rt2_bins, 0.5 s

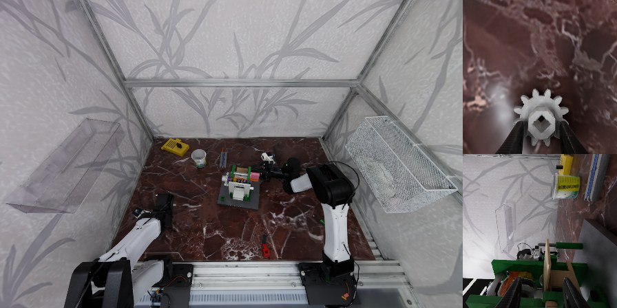R 416 -55 114, 14 99 1, 4 1 -100, 43. L 181 383 22, 19 45 -87, 93 -36 2, 37. Camera -51 61 800, 64 -1 -77, -1 -100 0

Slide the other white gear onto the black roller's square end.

0 128 128 128 128 128 128 136 128 128 128 128 128 127 154
